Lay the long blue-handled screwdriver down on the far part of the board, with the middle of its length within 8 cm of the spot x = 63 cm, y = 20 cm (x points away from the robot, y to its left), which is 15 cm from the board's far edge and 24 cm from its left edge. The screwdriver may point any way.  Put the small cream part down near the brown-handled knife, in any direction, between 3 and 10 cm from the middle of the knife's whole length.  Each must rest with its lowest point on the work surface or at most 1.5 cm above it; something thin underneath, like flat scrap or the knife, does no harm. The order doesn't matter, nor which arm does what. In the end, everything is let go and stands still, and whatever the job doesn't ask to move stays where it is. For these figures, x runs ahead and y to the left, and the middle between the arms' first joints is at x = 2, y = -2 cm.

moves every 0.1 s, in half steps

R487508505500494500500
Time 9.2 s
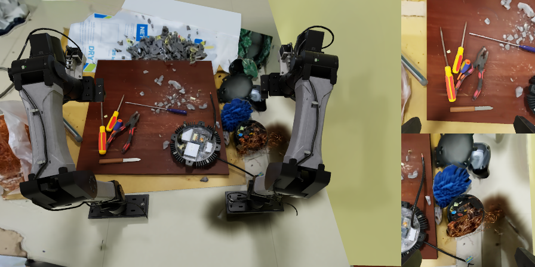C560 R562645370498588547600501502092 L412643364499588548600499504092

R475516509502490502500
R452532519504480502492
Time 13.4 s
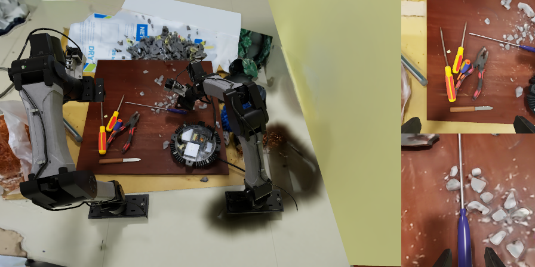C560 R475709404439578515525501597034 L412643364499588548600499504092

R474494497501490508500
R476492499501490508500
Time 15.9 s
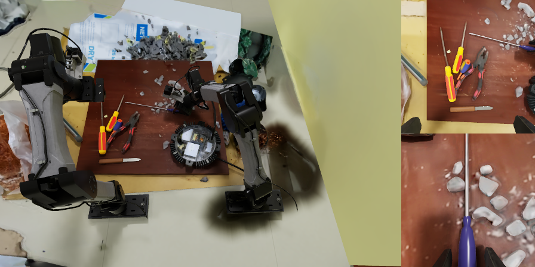C560 R471718403434574512520501598034 L412644364499588548600499504092

R498516498
R501520494
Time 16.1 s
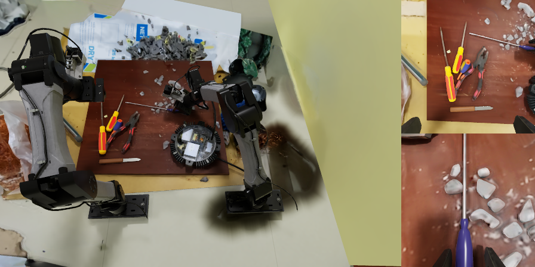C560 R471718404434574513520500598034 L412644364499588548600499504092

R501520492
R503518490
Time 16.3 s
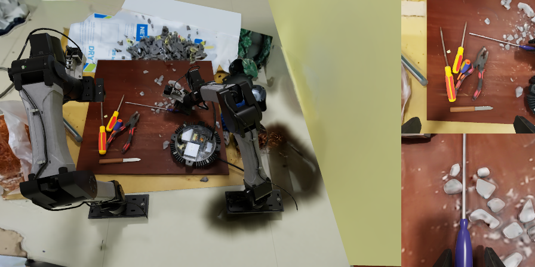C560 R471718404434574513520500598034 L412644364499588548600499504092

R503516490496502498495
R503516490496502498495
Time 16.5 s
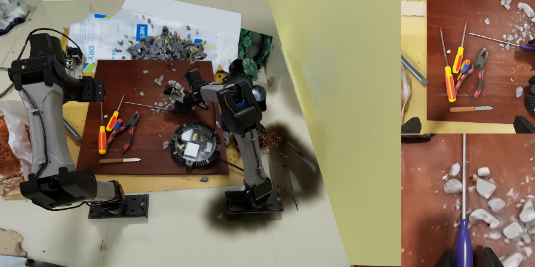C560 R471719404434574513520500598030 L412644364499588548600499504092

R503516490496502498493
R501512494
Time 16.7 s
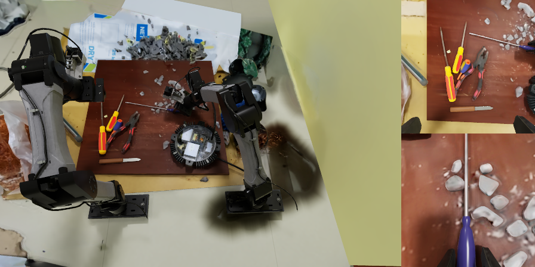C560 R471720403434574513520501598026 L412644364499588548600499504092

R500508496
R498506498
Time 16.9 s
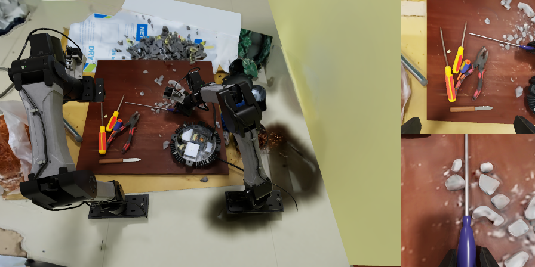C560 R471720403434574513520501598025 L412644364499588548600499504092

R498504498
hold
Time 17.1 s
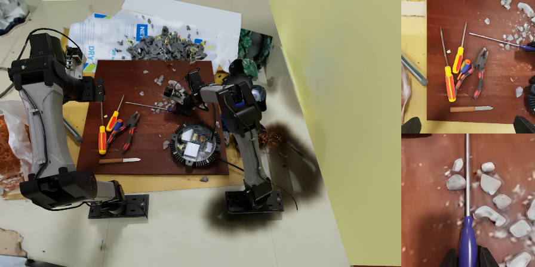C560 R471720403434574512520501598025 L412644364499588548600499504092

R502502500498502498495
R502500502500502498495
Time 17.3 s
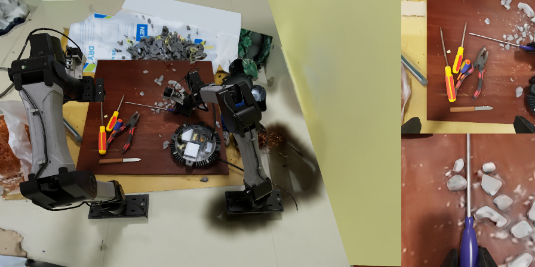C560 R471720403434574512520501598022 L412644364499588548600499504092

R502502502500502498491
R502500502500502498491
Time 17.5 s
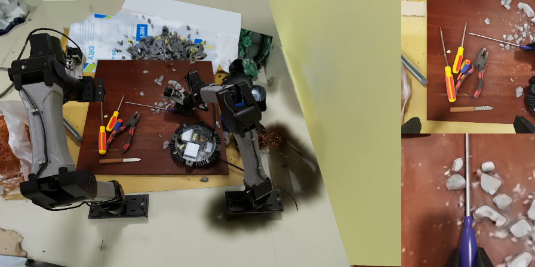C560 R471720403435575513521501598017 L412644364499588548600499504092

R502500500500500498492
R502500500500500498492
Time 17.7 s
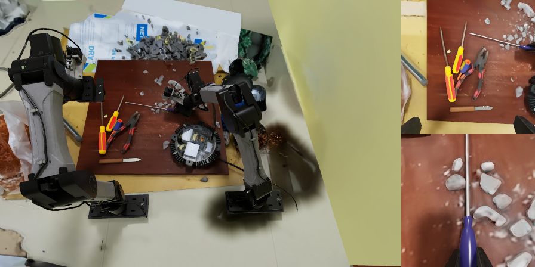C560 R471720403435575513521501598016 L412644364499588548600499504092

R502500500500500498495
R502500500500500498495
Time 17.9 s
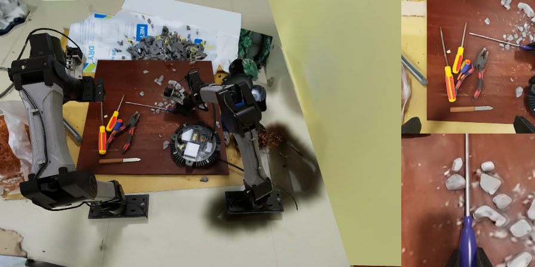C560 R471720403435575513521501598016 L412644364499588548600499504092

R502486500500500498506
R502474500
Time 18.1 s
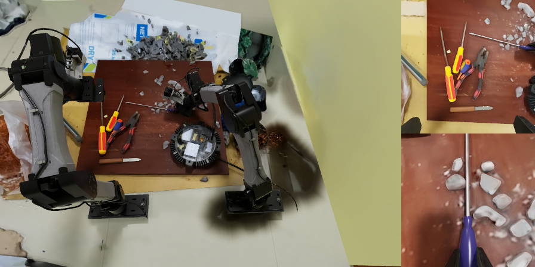C560 R471720403435575513521501598016 L412644364499588548600499504092

R500450502
R498426504
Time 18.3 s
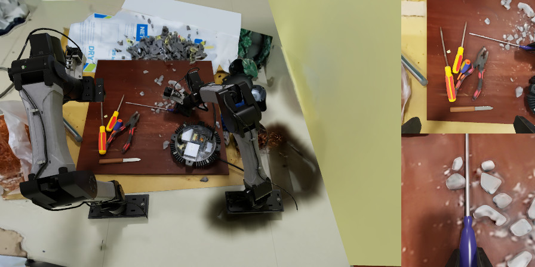C560 R471720403436576512521502598016 L412644364499588548600499504092

R495416505
R493412509
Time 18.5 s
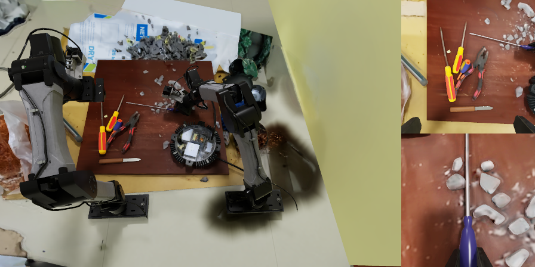C560 R471719403438577511521504598016 L412644364499588548600499504092

R493418509505500507500
R493424509507498507500
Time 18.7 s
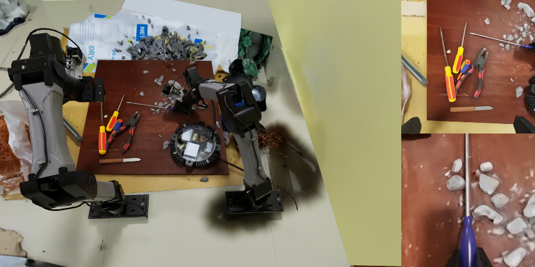C560 R472718403438578510522504598016 L412644364499588548600499504092

R491428507507498509500
R491426511509498509500
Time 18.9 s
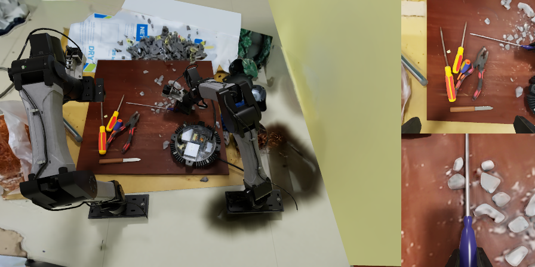C560 R472718402439578510522505598016 L412644364499588548600499504092

R491426511511498509500
R491428511511498509500
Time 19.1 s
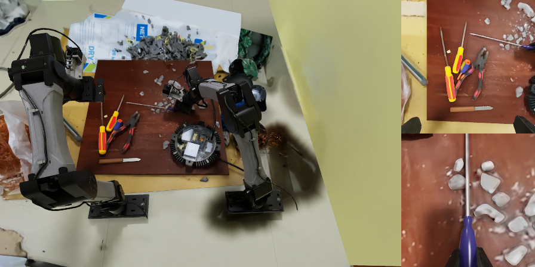C560 R472716402438578510522505598016 L412644364499588548600499504092

R491432511511498509500
R491448509509498509500
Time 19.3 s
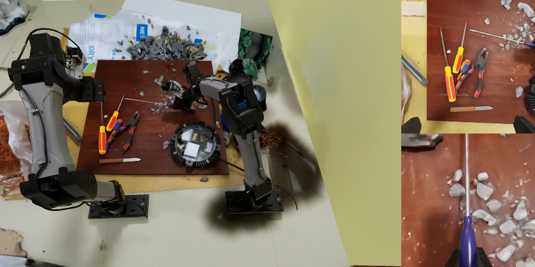C560 R471711404437577513522502598016 L412644364499588548600499504092

R494474503503498506500
R496498498
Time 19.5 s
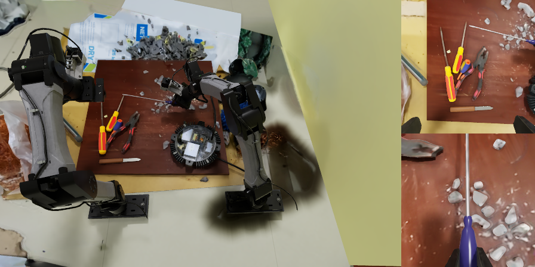C560 R471708404436575514521500598016 L412644364499588548600499504092

R498510496
R498510498
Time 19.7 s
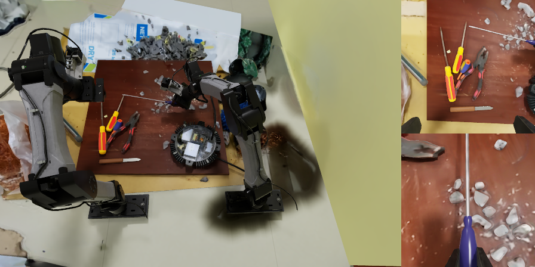C560 R470707404435575513521501598016 L412644364499588548600499504092

R500510498
R500510498
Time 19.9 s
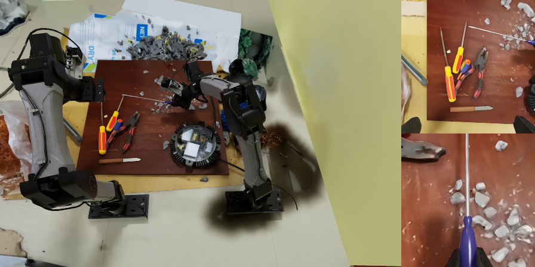C560 R470707404435575513521501598016 L412644364499588548600499504092

R502510500
R502510500
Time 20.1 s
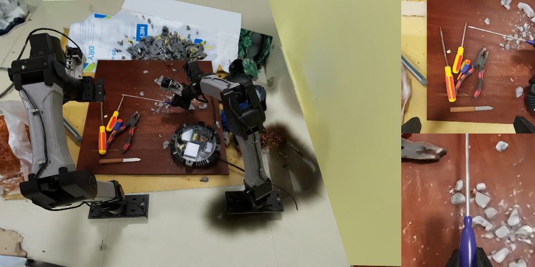C560 R470707404435575513521501598016 L412644364499588548600499504092

R502510500
R502510500
R500510500
R493506509500508498500
R484502520498514498500
R465498542500528498500
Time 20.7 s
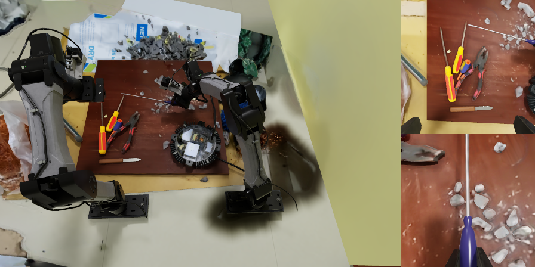C560 R469706405435574514523502597016 L412644364499588548600499504092

R449494560500540498500
R458502549500534496500
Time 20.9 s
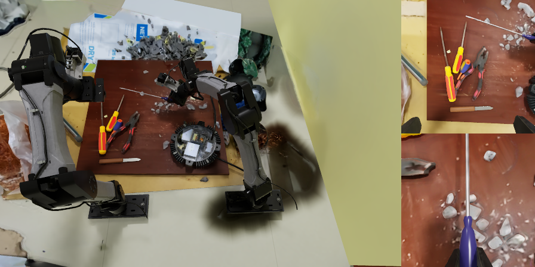C560 R465705408436574518529503596016 L412644364499588548600499504092

R457504559502540496500
R457506572502548496500
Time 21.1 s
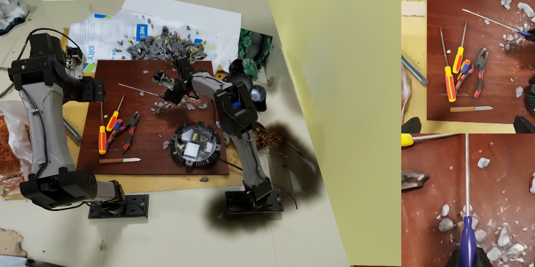C560 R461705411437575522536504593016 L412644364499588548600499504092

R462504570504544496500
R456508569504548496500
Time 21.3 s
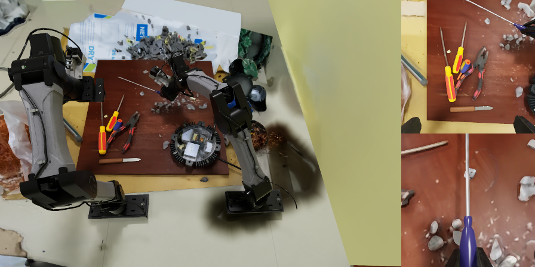C560 R457705416439575527544503589016 L412644364499588548600499504092

R453512573502554496500
R464514564502548496500
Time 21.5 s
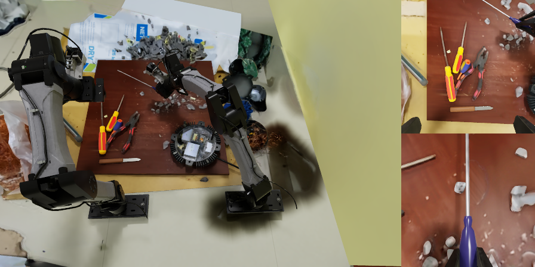C560 R452704421442574534553503585016 L412644364499588548600499504092

R469532557501542494500
R480544550499538492500
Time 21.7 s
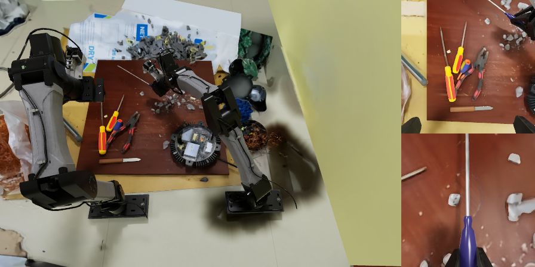C560 R449705424444574538559503581016 L412644364499588548600499504092

R480546554501534492500
R489554539501526492500
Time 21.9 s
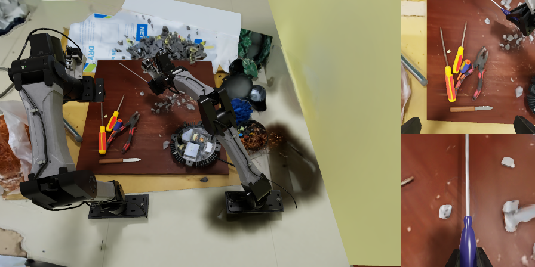C560 R446708428446574541564503577016 L412644364499588548600499504092

R495554526499520492500
R500548520501514492500
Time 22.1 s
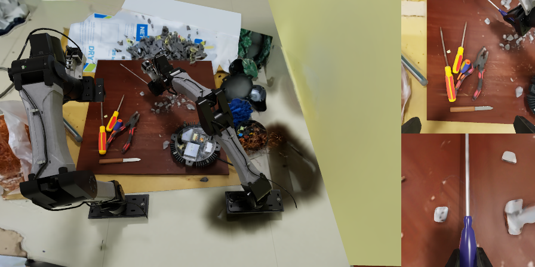C560 R445712429448575541565504576016 L412644364499588548600499504092

R498538520503512494500
R498532516505510495500
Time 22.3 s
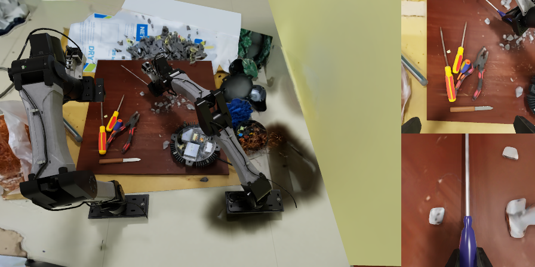C560 R445715430448575541566504575016 L412644364499588548600499504092

R500526514505510495500
R500526514507510495500
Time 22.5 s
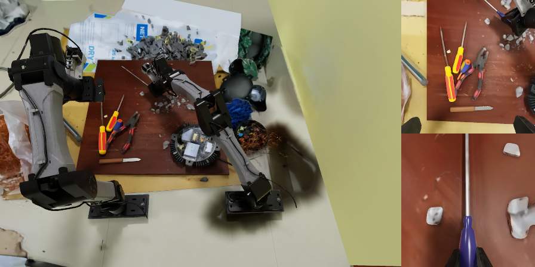C560 R445716430449576541566504575016 L412644364499588548600499504092

R500526514507508495500
R498528514507508495500
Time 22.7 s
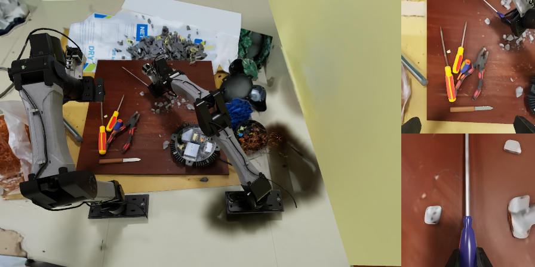C560 R445717430449576541566504575016 L412644364499588548600499504092

R498524514506508497500
R498518514508508497500
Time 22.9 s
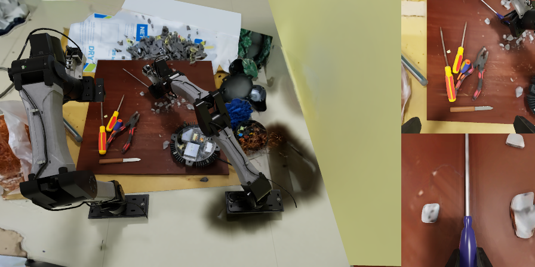C560 R445719430450577540566505575016 L412644364499588548600499504092

R498510516508508497500
R498506516510508497500
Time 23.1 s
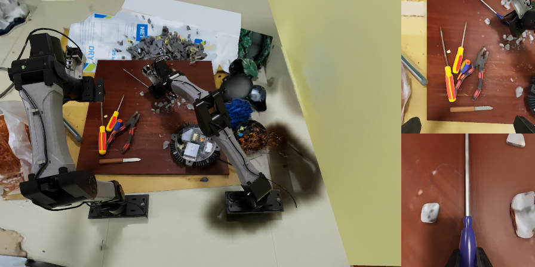C560 R445719430450577540566505575016 L412644364499588548600499504092

R496506516510508497500
R496506516510508497500
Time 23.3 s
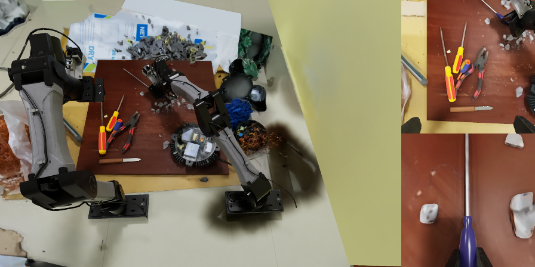C560 R445719430451577541567503574016 L412644364499588548600499504092

R496506514508508499500
R499506510506506499500
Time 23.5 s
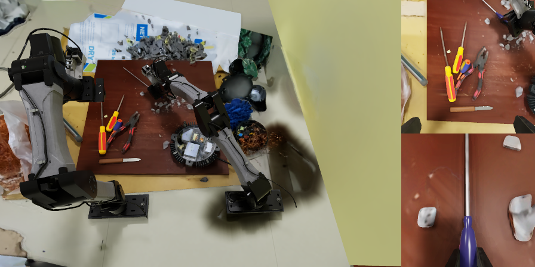C560 R445719431451576543568502573016 L412644364499588548600499504092

R501504508
R504502504
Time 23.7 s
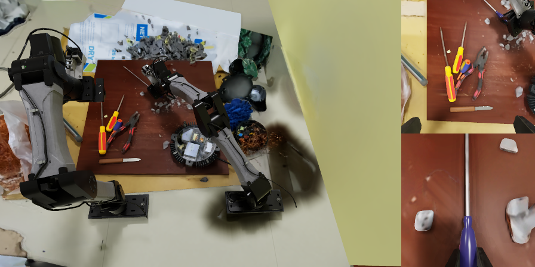C560 R445719432452575545569500572016 L412644364499588548600499504092

R502504500
R502508498
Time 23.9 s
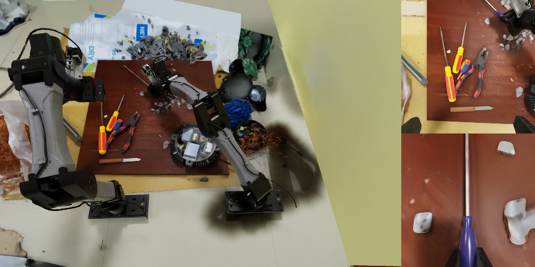C560 R445719432452575546569500572016 L412644364499588548600499504092

R502508496
R502508496
R502506496
R502506496
R502506496
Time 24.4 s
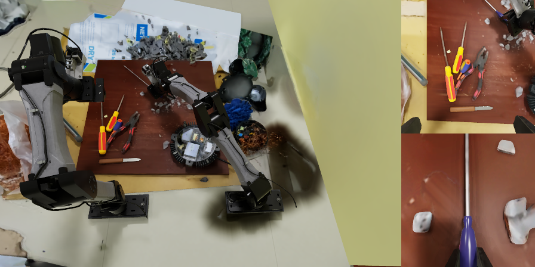C560 R445719432452575546569500572016 L412644364499588548600499504092

R502506496
R502504498
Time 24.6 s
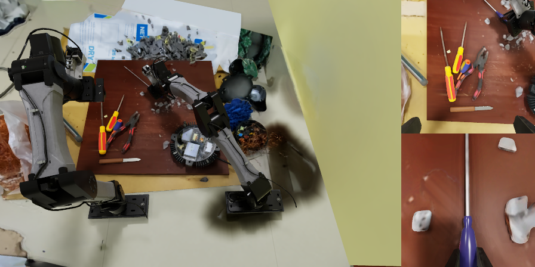C560 R445720432453575545569500572016 L412644364499588548600499504092

hold
hold
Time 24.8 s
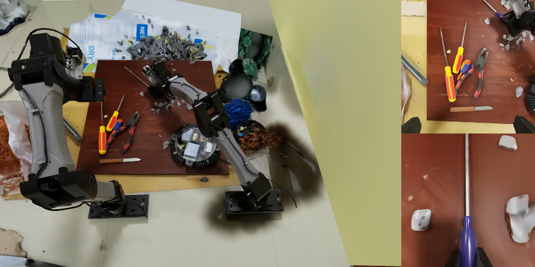C560 R445720432453576545569500572016 L412644364499588548600499504092

hold
R500498500500500500524
